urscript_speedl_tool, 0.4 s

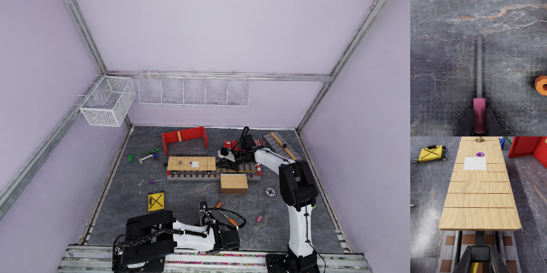R 86 785 465, -85 53 0, 0 0 100, 20. L 3 842 213, -14 74 65, 98 2 20, 12. Camera 859, 1 77 64, 100 -1 0

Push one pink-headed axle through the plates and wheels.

speedl(in_tool([0.000, 0.000, 0.000, 0.00, 0.00, 0.00]), a=5) # right
rq_move(255) # right
speedl(in_tool([0.039, 0.004, -0.045, -0.03, 0.00, -0.02]), a=5) # left
rq_move(255) # left
